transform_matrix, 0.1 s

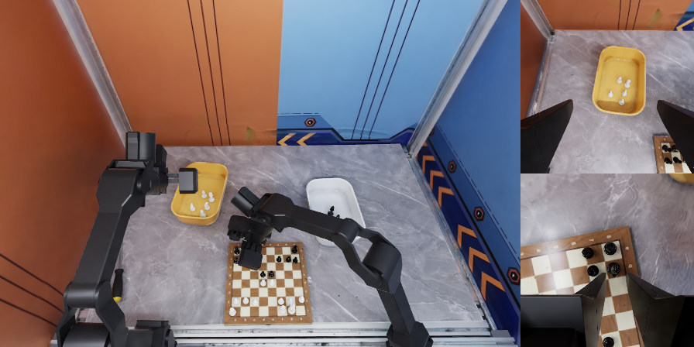R 278 91 64, 7 32 -95, 98 -18 1, 21. L 355 299 282, 65 0 -76, 1 -100 1, 86. Camera -128 55 878, 65 0 -76, 0 -100 0
right matrix: 0.170 0.983 0.066 0.278 0.931 -0.182 0.317 0.091 0.324 0.008 -0.946 0.064; gripper: 0.021
left matrix: 0.756 0.009 0.654 0.355 0.010 -1.000 0.002 0.299 0.654 0.005 -0.756 0.282; gripper: 0.086

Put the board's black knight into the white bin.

right matrix: 0.184 0.981 0.069 0.279 0.927 -0.196 0.319 0.094 0.326 0.006 -0.945 0.060
left matrix: 0.756 0.011 0.654 0.354 0.012 -1.000 0.003 0.299 0.654 0.005 -0.756 0.282
